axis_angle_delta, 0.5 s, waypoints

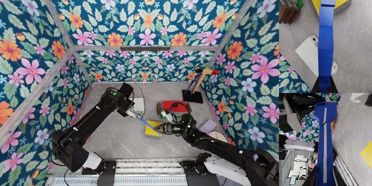R 180 -36 186, 7 98 -17, 29 -19 -94, 25. L 292 122 202, 22 -25 -94, -75 58 -33, 13. Camera -44 63 804, 63 0 -77, 0 -100 0

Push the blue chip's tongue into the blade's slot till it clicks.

right position: 0.0 0.0 0.0; rotation: 0.24 -0.97 0.07 0.1; gripper: 0.0
left position: -0.6 -0.7 0.1; rotation: -0.74 0.17 -0.65 1.2; gripper: 0.8
